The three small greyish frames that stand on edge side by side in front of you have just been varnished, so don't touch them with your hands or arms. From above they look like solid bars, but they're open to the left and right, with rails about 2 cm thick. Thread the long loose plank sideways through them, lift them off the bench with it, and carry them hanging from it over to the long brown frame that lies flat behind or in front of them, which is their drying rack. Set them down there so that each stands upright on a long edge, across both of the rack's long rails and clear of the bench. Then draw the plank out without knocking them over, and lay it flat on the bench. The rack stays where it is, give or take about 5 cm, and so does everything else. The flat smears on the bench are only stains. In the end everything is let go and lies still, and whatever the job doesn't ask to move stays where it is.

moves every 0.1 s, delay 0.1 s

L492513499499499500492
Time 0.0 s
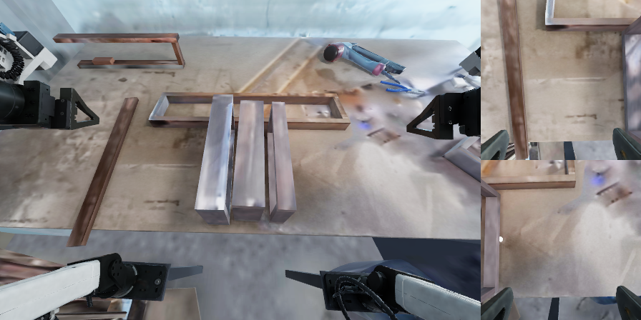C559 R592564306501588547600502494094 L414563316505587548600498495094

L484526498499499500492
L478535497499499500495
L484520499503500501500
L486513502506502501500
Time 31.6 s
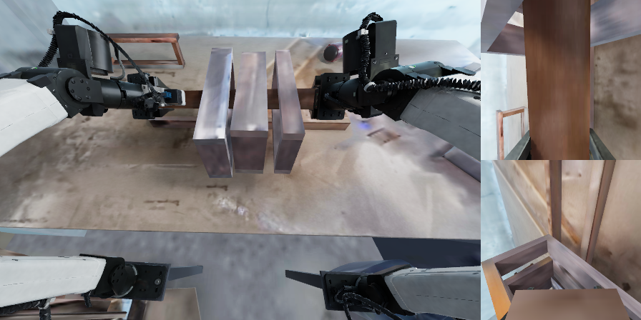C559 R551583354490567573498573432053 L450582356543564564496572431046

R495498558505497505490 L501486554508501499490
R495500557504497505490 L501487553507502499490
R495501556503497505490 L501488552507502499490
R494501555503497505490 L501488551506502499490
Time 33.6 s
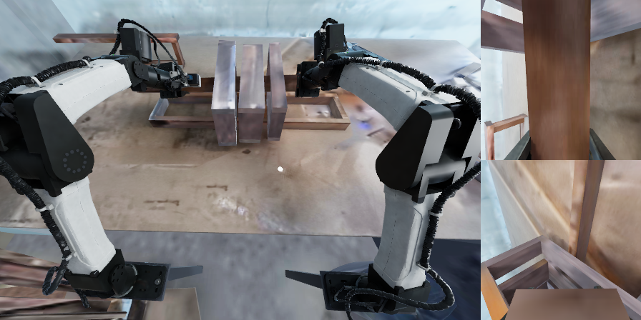C559 R553600392490568572499573431053 L451599393542565564497571430046

R496547473483499506490 L501532475487502499490
R496547473483499506490 L501531475487503499490
R496547473483499506490 L501531474486502499490
R496546472483499506490 L501530474486503499490
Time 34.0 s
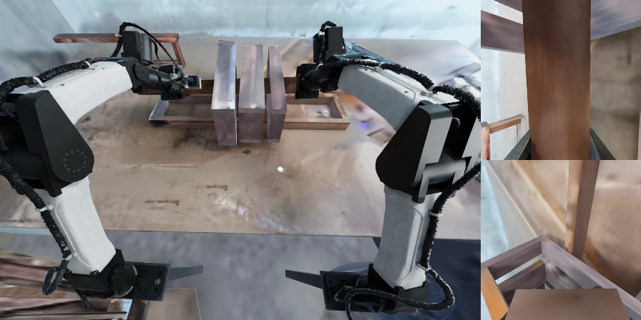C559 R553602392490569572499572431053 L451600392542565563497570429046

R496547473483499506490 L501531474486503499490
R496548473483499506490 L501532474486502499490
R496549473483499506490 L501534474486502499490
R496551473483499506490 L501535474486502499490
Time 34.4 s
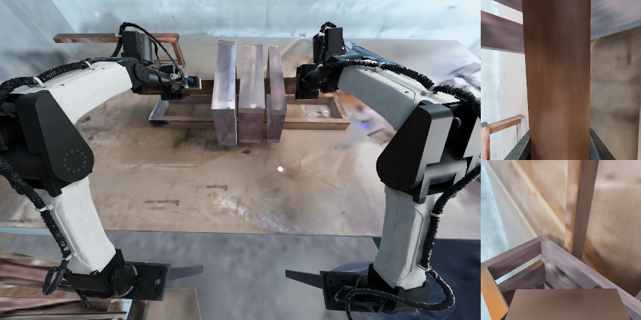C559 R553602392490569572499572431053 L451600392542565563497570429046

R496551473483498506490 L501536474486502499490
R496553473482498506490 L501537474486502499490
R496552473482498506490 L501538474486502499490
R496553473482498506490 L501537474485502499490
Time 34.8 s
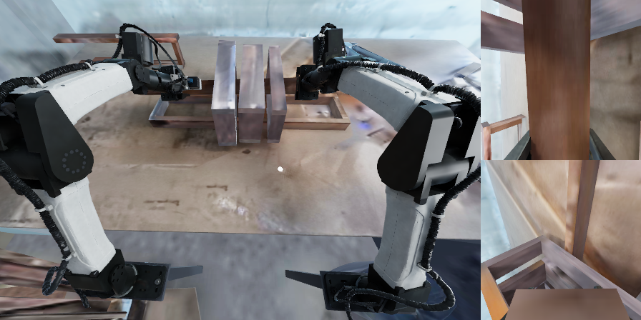C559 R553602392490568572499573431053 L451601392542565564497571430046

R496553473481499506490 L501537474485502499490
R495553473481499506490 L501536474485502499490
R496553473481499506490 L501536474485502499490
R496553473481499506490 L501536474485502499490
R496553473481499506490 L501536474485502499490
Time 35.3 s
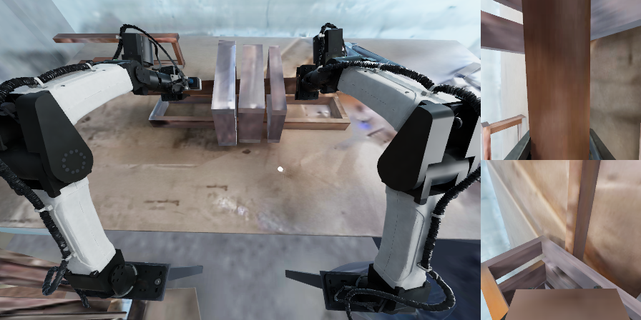C559 R553602392490568573499573432053 L451601392542564564497571430046

R495553472481499506490 L501535474485502499490
R496553472481499506490 L501534476485503500490
R496551473482499507490 L501531478486503500490
R496549474482499507490 L501529479486503500490
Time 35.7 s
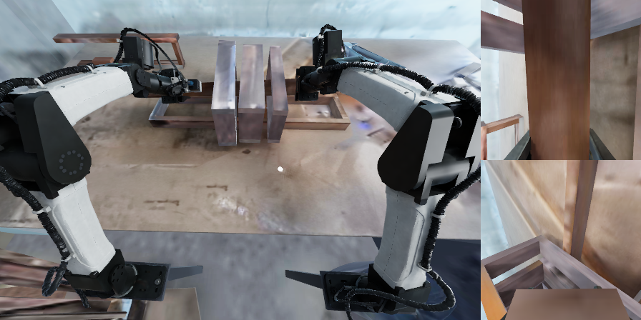C559 R553603391490569572500572431053 L451602391542565563498571429046

R496549475482499507490 L501529479486503500490
R495550475482499507490 L501529479486503500490
R495549475482499507490 L501529479486503500490
R495549475482499507490 L501529479486503500490
R496550475482499507490 L501529479486503500490
R496550475482499507490 L501529479487503500490
R495549475482499507490 L501528480487503500490
R496549476482499507490 L501527480487503500490
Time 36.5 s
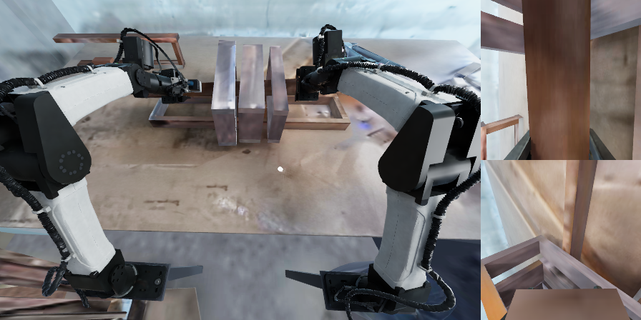C559 R553603391490569572500572431053 L451603391543565563498570429046

R496548477483499507490 L501525481488503500490
R496548477483499507490 L501525481488503500490
R496548477483499507490 L501525481488503500490
R496548477483499507490 L501525481488503500490
R496548477483499507490 L501525481488503500490
R496545478484499507490 L501523483489503500490
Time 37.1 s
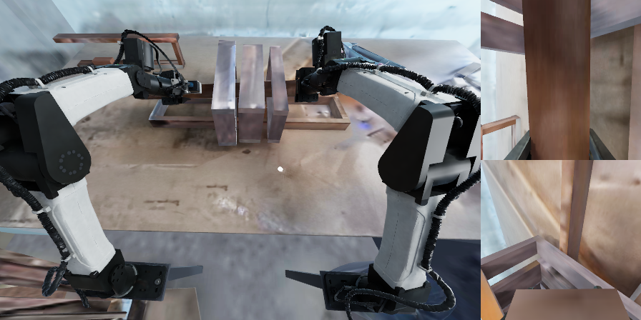C559 R553605390490570570500571429053 L451604390543566562498569427046

R496536482486500506490 L502517487491502500490
R497526487490500505490 L502511492495502500490
R498521490492500504490 L502507496497502500490
R498520491492500504490 L502506497497502500490
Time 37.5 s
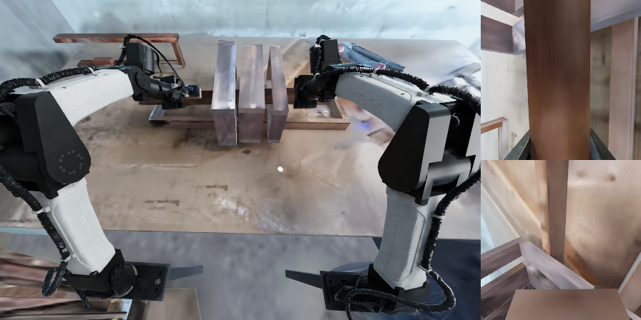C559 R552610387488574566499566425053 L451608387543570557497564423046

R498520491493500504490 L503506497
R498520491493500504490 L503506497
R498519492493500504490 L503506498
R498518493493500504490 L503505499
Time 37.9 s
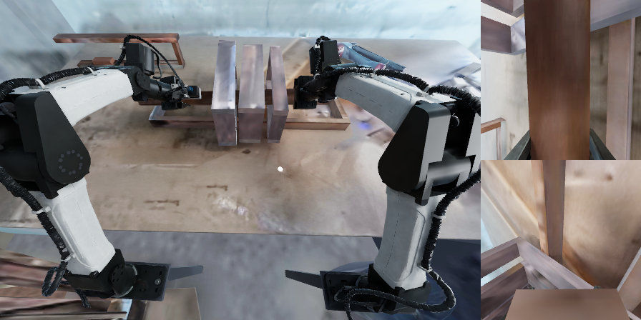C559 R552611386488575565499565424053 L451608386543571556497563422046

R498517493494500504490 L503505499
R498517493494500504490 L503505499
R498517493494500504490 L503505499
R498517493494500504490 L503505499
R498517493494500504490 L503505499
R498516494494500504490 L503504499
R499513495495500503490 L503503501
